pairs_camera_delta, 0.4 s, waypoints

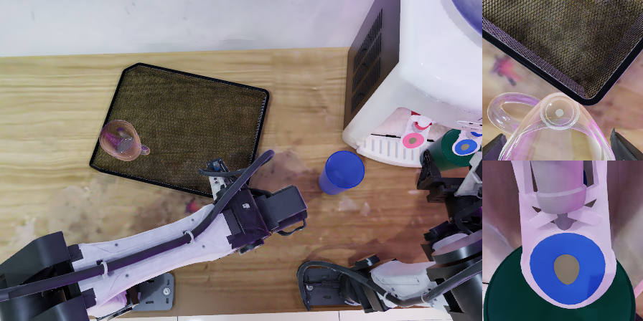R 413 -9 753, 1 -90 43, 100 2 0, 83. L -18 111 744, -10 5 99, 93 -34 11, 91. Camera 808, 0 -28 -96

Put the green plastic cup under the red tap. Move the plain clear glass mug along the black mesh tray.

R: position x=+0 y=+1 z=+0 rotation rx=+0.1 ry=-0.5 rz=-0.4 grip=-55 | L: position x=-1 y=+0 z=+0 rotation rx=+0.1 ry=-0.2 rz=+0.1 grip=-61
